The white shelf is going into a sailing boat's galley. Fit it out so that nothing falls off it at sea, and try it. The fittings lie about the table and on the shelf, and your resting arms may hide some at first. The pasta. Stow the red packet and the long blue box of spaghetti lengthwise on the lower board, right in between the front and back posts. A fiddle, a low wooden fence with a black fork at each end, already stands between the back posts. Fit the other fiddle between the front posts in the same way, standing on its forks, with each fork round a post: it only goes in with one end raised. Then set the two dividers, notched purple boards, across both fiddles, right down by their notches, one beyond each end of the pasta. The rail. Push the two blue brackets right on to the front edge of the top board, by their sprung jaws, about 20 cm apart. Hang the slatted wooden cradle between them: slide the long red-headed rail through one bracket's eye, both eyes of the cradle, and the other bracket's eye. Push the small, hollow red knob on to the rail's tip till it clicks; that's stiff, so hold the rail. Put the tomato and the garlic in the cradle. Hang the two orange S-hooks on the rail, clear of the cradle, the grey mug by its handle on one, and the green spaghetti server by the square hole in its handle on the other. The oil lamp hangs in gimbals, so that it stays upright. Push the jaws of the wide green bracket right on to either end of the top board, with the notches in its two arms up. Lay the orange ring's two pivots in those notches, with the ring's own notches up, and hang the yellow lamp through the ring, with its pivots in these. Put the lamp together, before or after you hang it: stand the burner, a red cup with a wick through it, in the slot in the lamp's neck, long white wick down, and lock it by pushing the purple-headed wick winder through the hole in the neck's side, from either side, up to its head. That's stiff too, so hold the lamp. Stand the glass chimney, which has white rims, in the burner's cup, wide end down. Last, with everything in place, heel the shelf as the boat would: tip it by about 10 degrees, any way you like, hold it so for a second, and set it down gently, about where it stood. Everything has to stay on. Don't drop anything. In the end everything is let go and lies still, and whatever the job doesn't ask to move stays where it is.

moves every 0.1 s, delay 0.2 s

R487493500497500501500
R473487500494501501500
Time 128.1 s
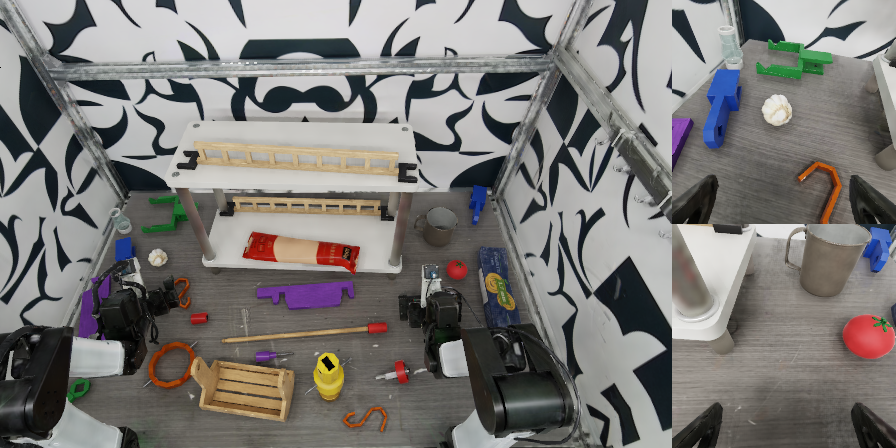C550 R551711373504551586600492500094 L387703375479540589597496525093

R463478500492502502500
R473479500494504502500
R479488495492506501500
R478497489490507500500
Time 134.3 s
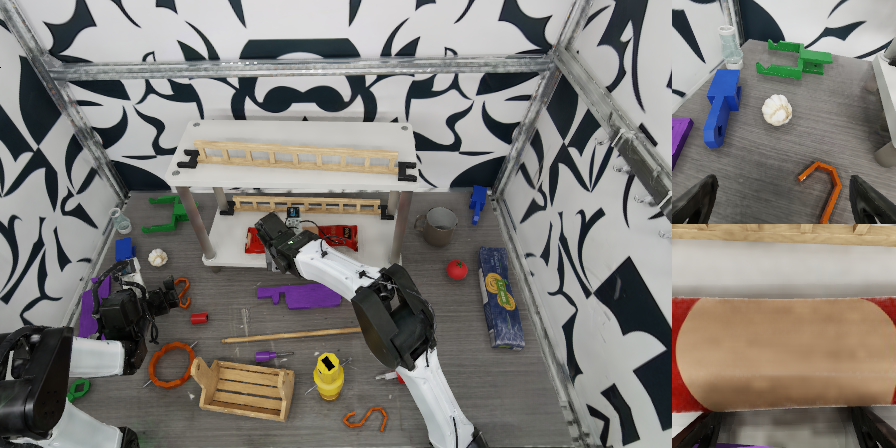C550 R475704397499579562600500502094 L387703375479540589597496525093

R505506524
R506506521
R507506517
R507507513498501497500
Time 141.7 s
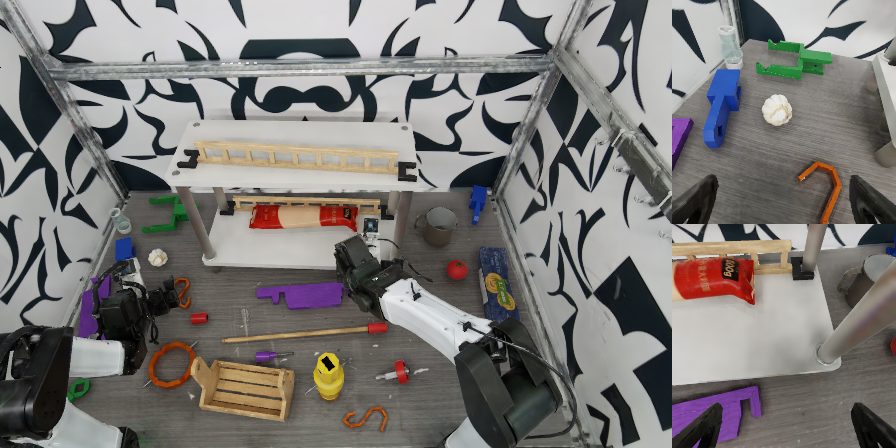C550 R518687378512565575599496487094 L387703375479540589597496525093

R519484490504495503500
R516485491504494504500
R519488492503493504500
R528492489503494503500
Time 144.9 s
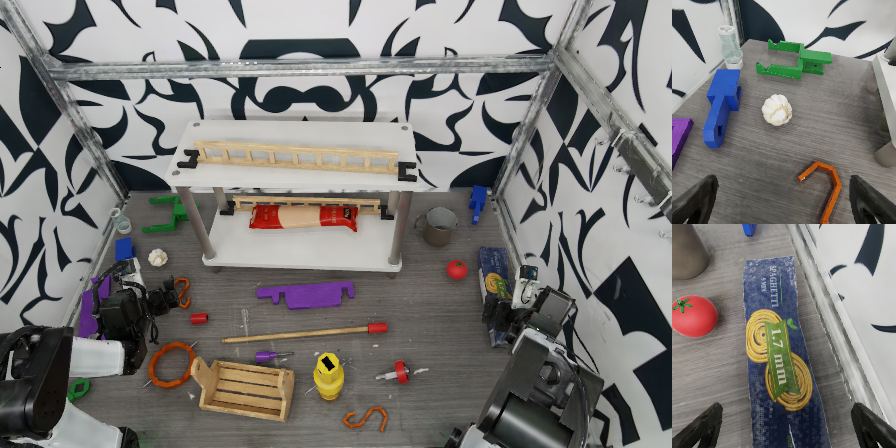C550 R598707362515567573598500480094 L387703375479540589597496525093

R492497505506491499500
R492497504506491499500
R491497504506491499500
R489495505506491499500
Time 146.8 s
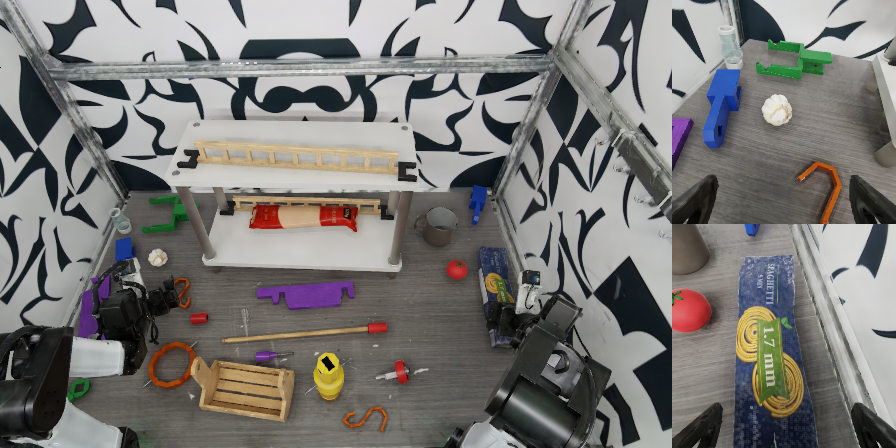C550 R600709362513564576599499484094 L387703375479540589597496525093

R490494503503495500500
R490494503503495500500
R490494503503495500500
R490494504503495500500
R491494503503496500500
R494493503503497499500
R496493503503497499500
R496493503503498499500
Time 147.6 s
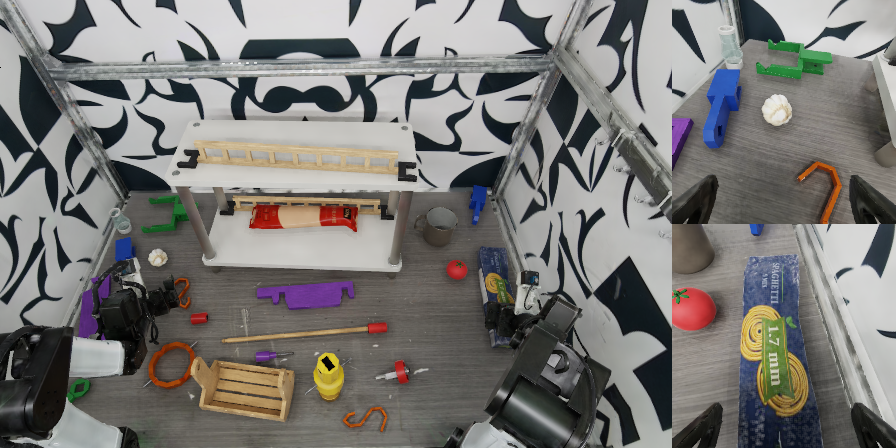C550 R598710362511564576599500486094 L387703375479540589597496525093

R496493503503498499500
R496493503503498499500
R497493503502498499500
R497493503502498499500
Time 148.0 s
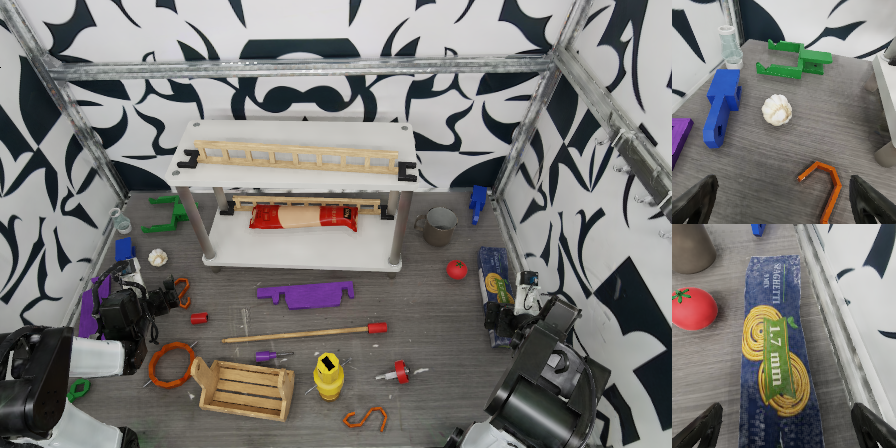C550 R598710362511564576599500486094 L387703375479540589597496525093

R497493503
R497493503
R497493503
R498487507504497499500
R499482512505497498500
R500488522505494498500
R501495531504492498500
R506506531502495498500
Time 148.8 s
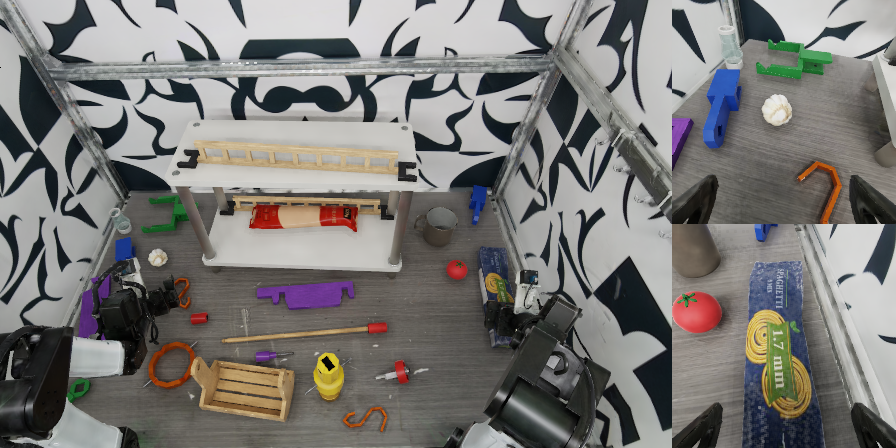C550 R598707364509562578599499489094 L387703375479540589597496525093

R509515527499500499500
R508515523
R509511523501502498500
R509509522502503498500
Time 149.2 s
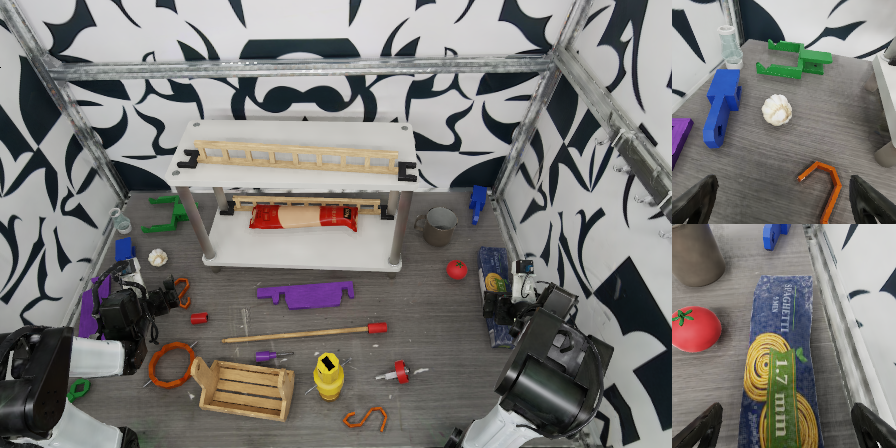C550 R598711372505562578600500494094 L387703375479540589597496525093

R509508519502503498500
R508505516502503498500
R505503510501502499500
R503503505
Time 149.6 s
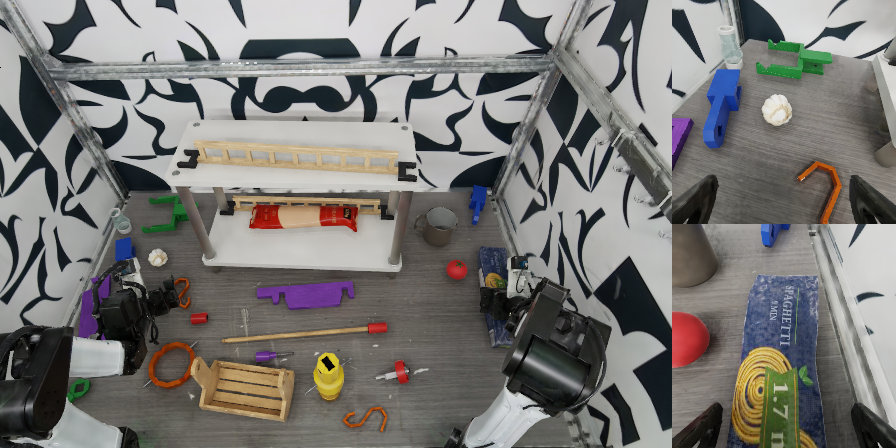C550 R599715376505561579600499494094 L387703375479540589597496525093

R501505501500501500500
R499507499499500500500
R497510497498499501500
R495511496498499502500
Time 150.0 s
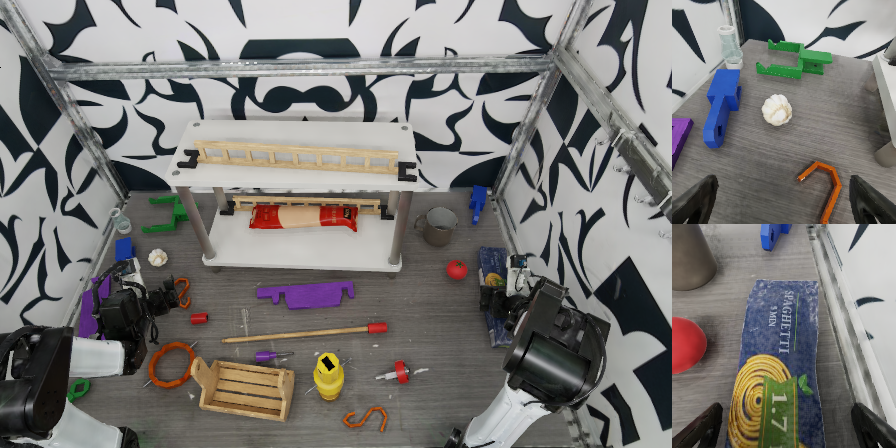C550 R599714377506560579600498494094 L387703375479540589597496525093

R496511496
R496510496
R497508498
R497508498
R498508498
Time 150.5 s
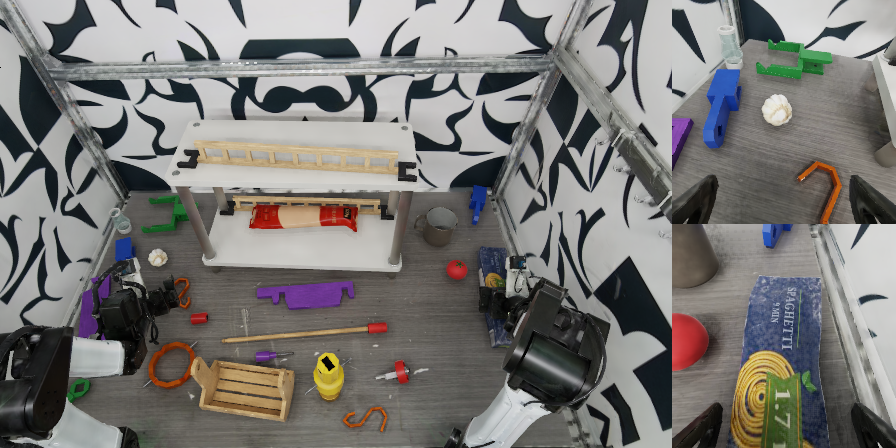C550 R598715376505561579600499495094 L387703375479540589597496525093

R498508498
R498508498
R497508498
R497508498
R498508499
R498508499
R498507499
R498507499
R499507499
R499508498
R498507499
R498507499
R498508499
R499507498
R498508499
R498508499
R498508499
R499508498
R498508498
R498506499
R498505499
R499504499
R499504499
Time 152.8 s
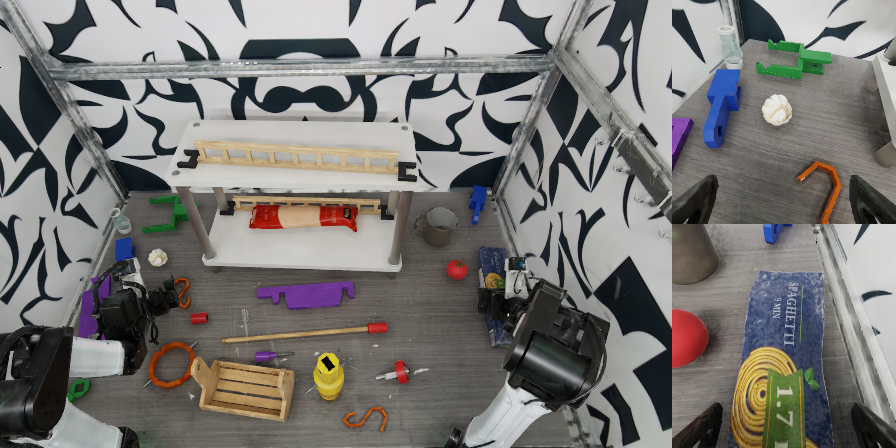C550 R598716376504561579600500495094 L387703375479540589597496525093

R499504499
R499504499
R498504499
R498504499
R499504500
R500503500
R500502500
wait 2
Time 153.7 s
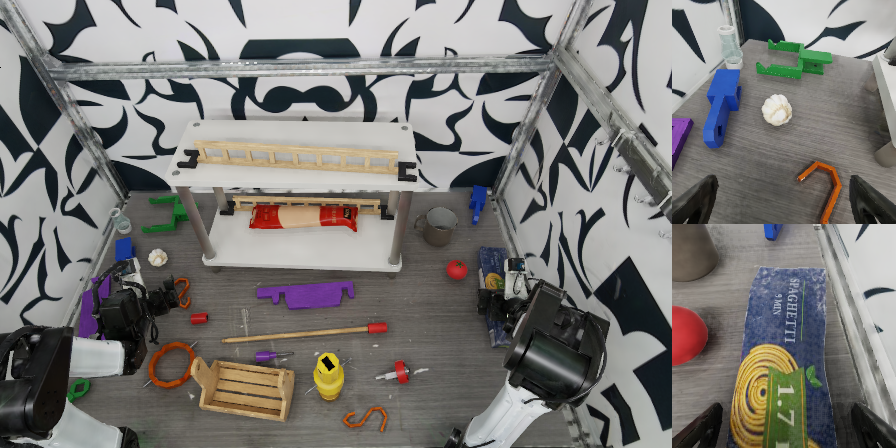C550 R598717376504562578600500495094 L387703375479540589597496525093

hold
R500501500500500500460
R500501500500500500460
R499501500500500500460
R499503499499500501460
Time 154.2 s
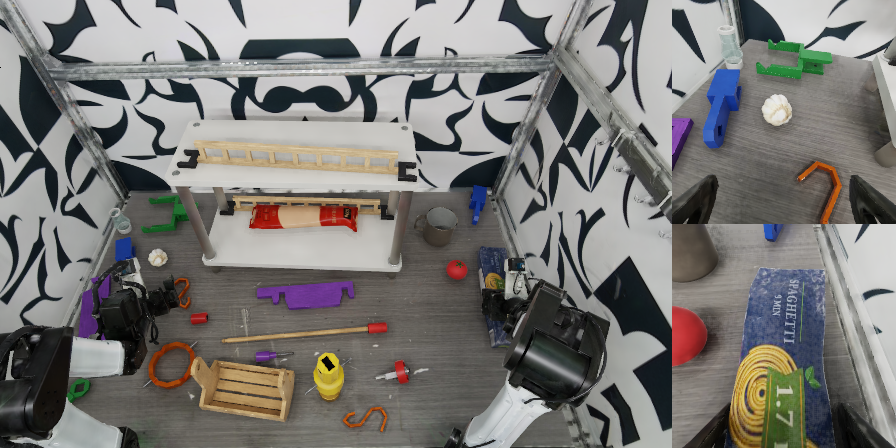C550 R598716376504561579600499496069 L387703375479540589597496525093

R500502499499500501460
R500503498499500501460
R499503499
R498502499
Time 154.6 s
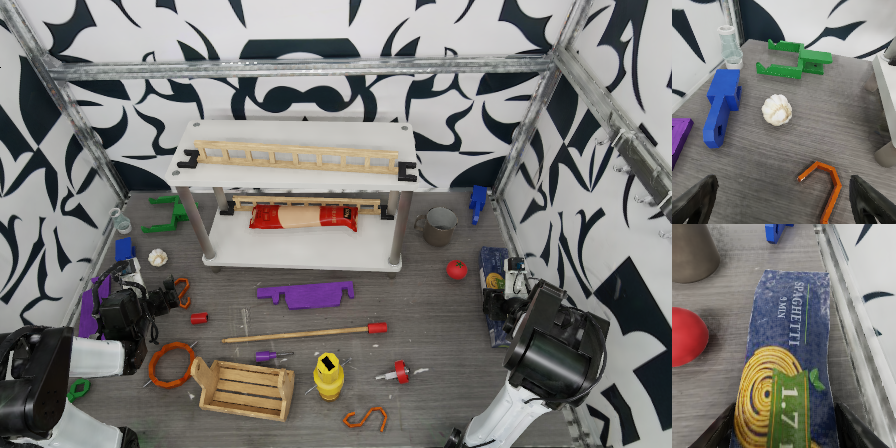C550 R598716376504561579600499496069 L387703375479540589597496525093

R498502499
R499503499
R499503499
R499502499
R498503499
R498503499
R498503499
R499502499
R499503499
R499503499
R499503499
R499492499
R498481499
R498471499
R498461499
R501453502
R503445506503500498490
R506447510506500496490
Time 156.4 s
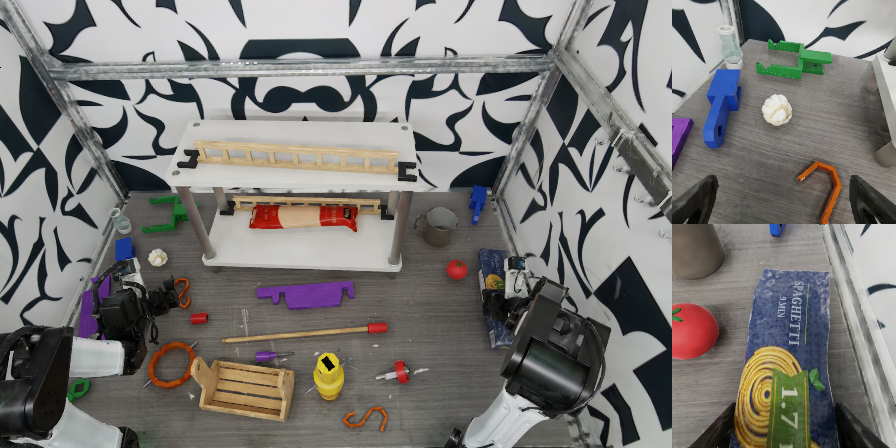C550 R596714373501567575600503496069 L387703375479540589597496525093

R508450513509500494490
R510454515510500493490
R510456515511500493490
R511453517512500492490
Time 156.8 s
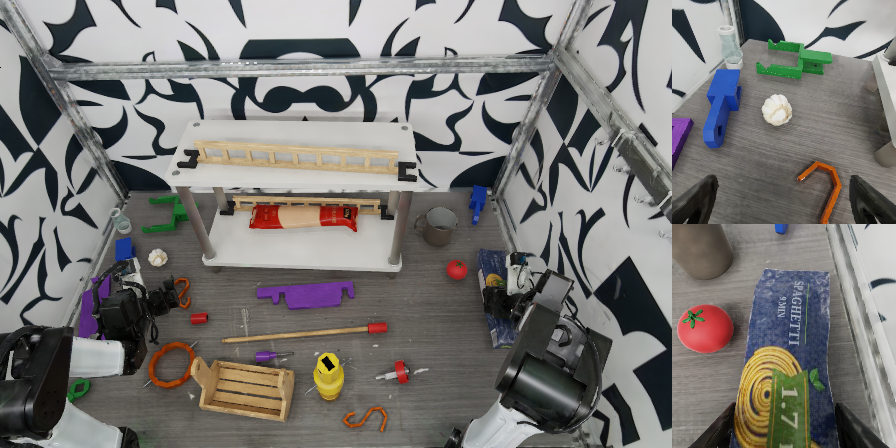C550 R595711372499570571600506496069 L387703375479540589597496525093

R512449519513500491490
R512447520513500491490
R513447520514500491490
R513448519513500491490
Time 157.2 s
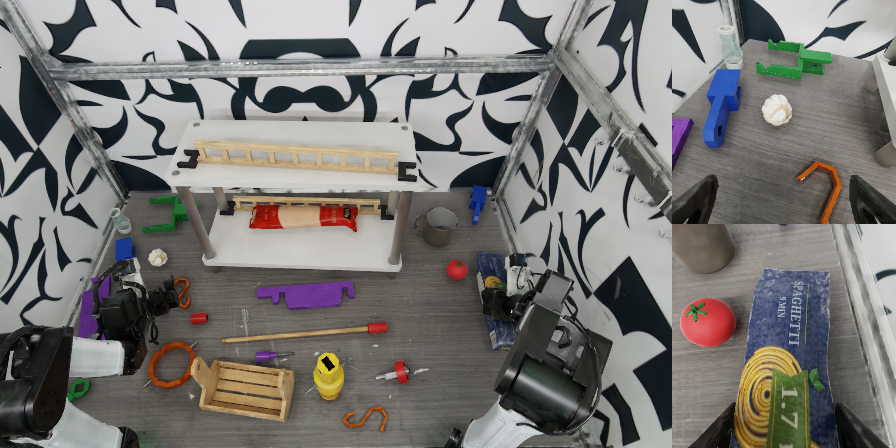C550 R594710371498571570600507496069 L387703375479540589597496525093

R513449518513500491490
R512449519513500491490
R512449519513500491490
R512448519513500491490
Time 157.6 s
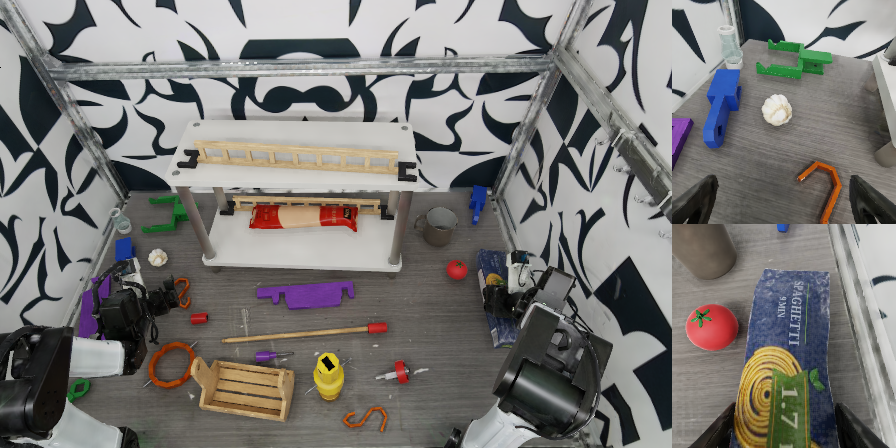C550 R594709371498571570600507496069 L387703375479540589597496525093

R512448518514500491490
R512448518514500491490
R512448518513500491490
R511448518513500491490
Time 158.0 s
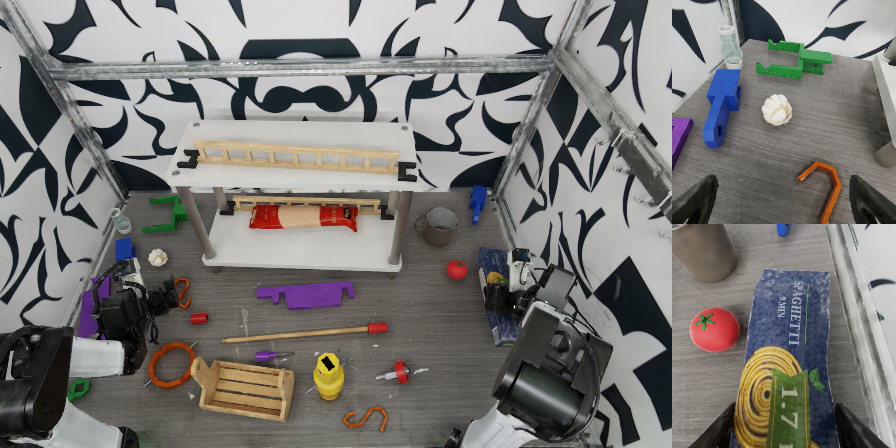C550 R595707372498571571600507496069 L387703375479540589597496525093

R511447518513500491490
R512449518514500491490
R512451518514500491490
R512453518513500491490
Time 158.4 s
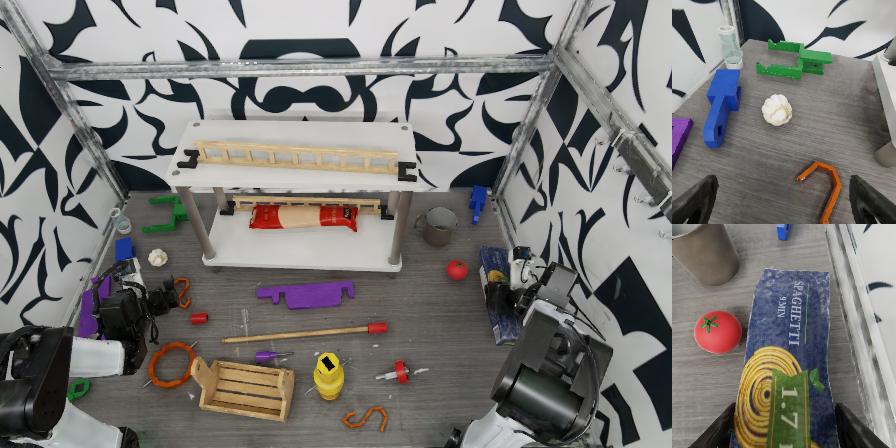C550 R595705372498571570600507496069 L387703375479540589597496525093

R511453518513500491490
R511453518513500491490
R512453518514500491490
R512453518514500491490
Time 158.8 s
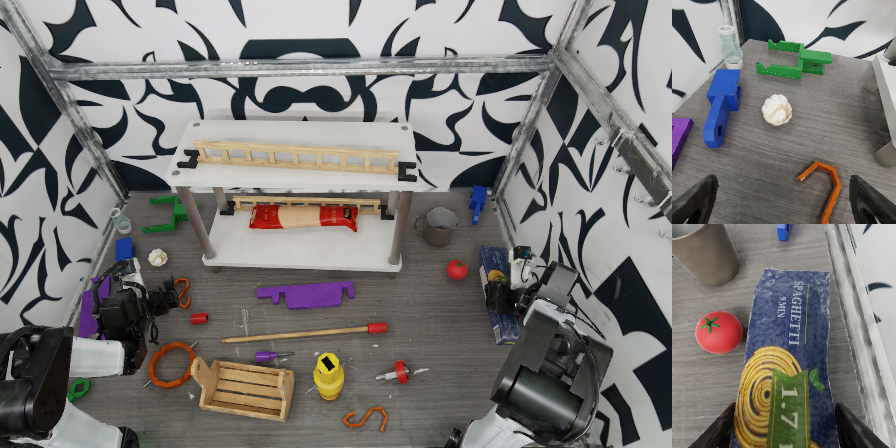C550 R595705371498571570600507496069 L387703375479540589597496525093

R512452518514500491490
R512453519514500491490
R512452518514500491490
R512452519514500491490
R512452519514500491490
R511453519514500491490
R500500500500500500490
hold
R501498501
R502491504503500498490
R506482509506500496490
R507480510507500495490
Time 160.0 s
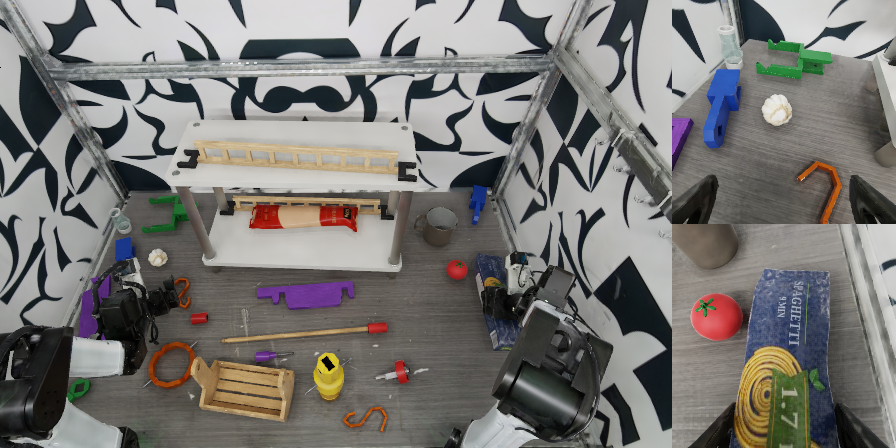C550 R593710369495575566599511495069 L387703375479540589597496525093

R507480510507500495490
R510469516510500493490
R516446524517500489490
R518433528521500486490
R518434528520500487490
R517437527520500487490
R516444525518500488490
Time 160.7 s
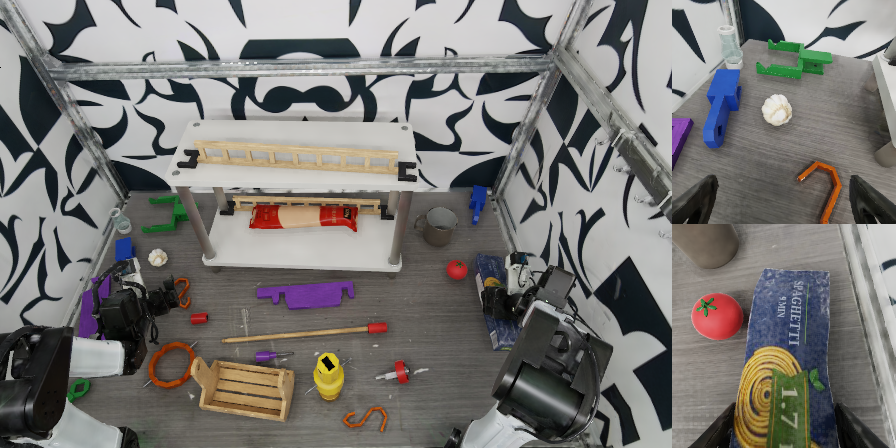C550 R593708370496574568599510495069 L387703375479540589597496525093

R514450522516500489490
R513452521515500490490
R514452520515500490490
R514452520515500490490
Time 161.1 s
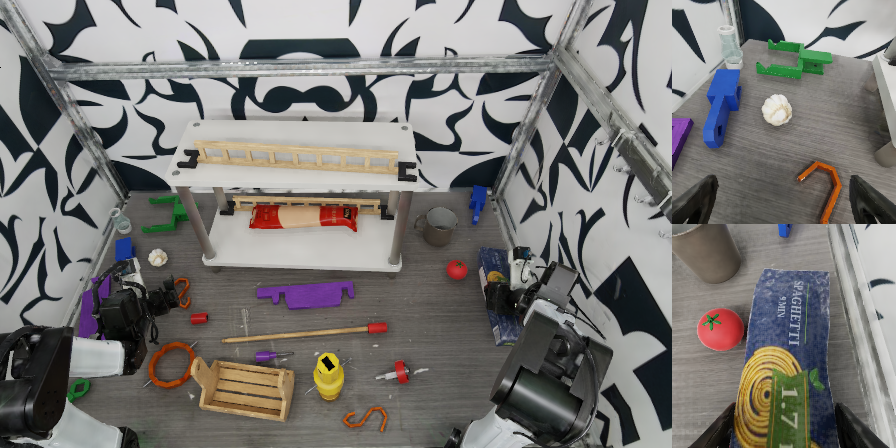C550 R594705371497572569600508496069 L387703375479540589597496525093

R514452520515500490490
R513452521515500490490
R513452521515500490490
R512455519514500491490
R511462516513500492490
R509466514511500493490
R509466514511500493490
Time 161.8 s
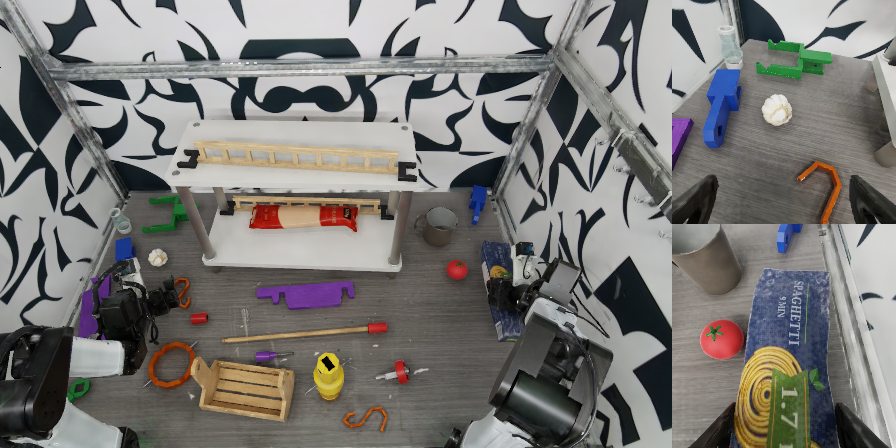C550 R595702372499570572600506496069 L387703375479540589597496525093

R509466514511500493490
R509466514511500493490
R509466514511500493490
R508468514511500493490
R507475511509500494490
R504487507505500497490
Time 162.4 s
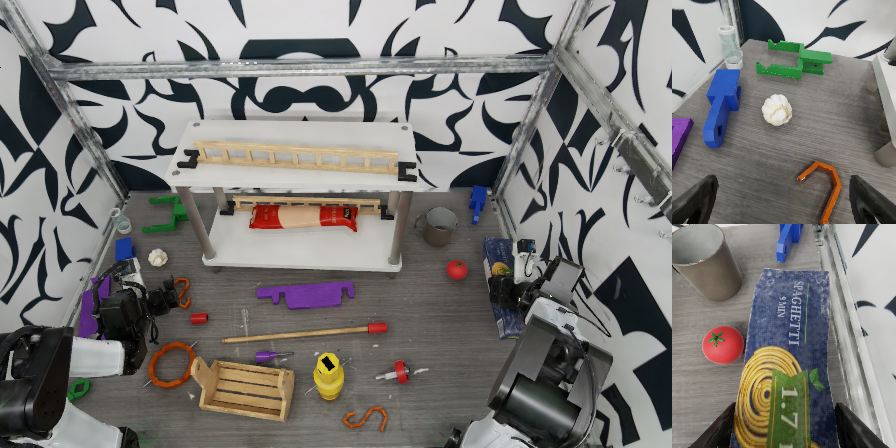C550 R596697374502566575600502496069 L387703375479540589597496525093

R501497503
hold
hold
R490497491499496501490
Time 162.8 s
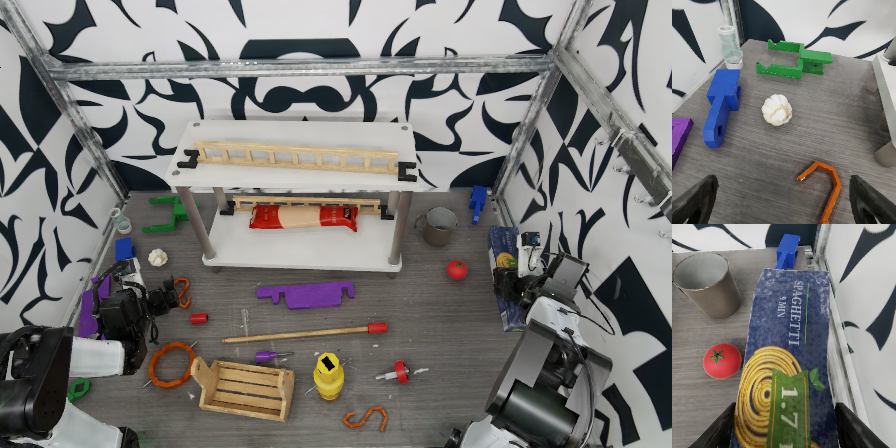C550 R597694376503563578600500496069 L387703375479540589597496525093

R479493480498491502490
R469491470497486503490
R471496473497487504490
R466507469494486507490
R460516466491484508490
R454517460489482509490
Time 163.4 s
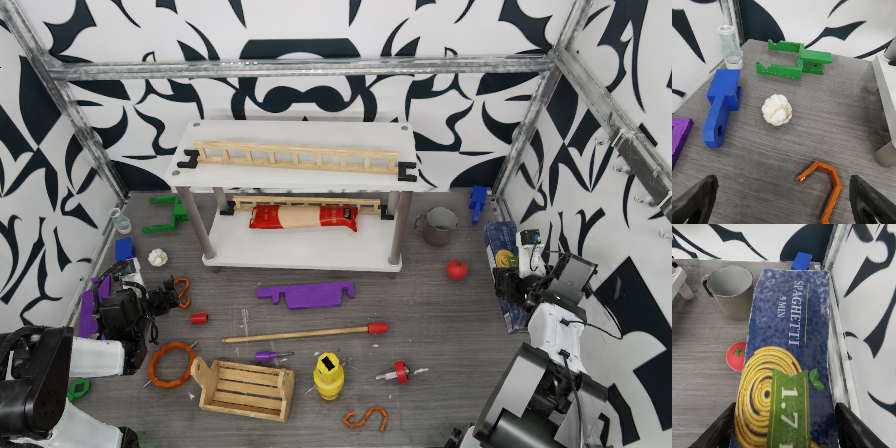C550 R592684371498559581600496506069 L387703375479540589597496525093

R461515467491485509490
R459512468492484509490
R456514467492483509490
R449514462491481509490
